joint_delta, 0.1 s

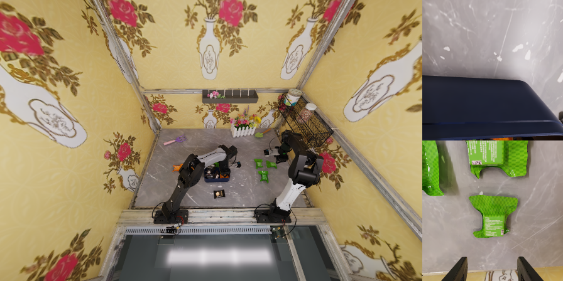R joints -17 110 90 -70 0 -101, 345 -412 93, 0 0 -100, 99 -11 0, 48. L joints -49 130 105 -67 9 33, 267 -32 34, -13 -7 -99, -98 -14 14, 41. Camera -130 55 882, 64 1 -77, 0 -100 -1

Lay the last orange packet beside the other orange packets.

R500500500500500500501 L499504478517500499499
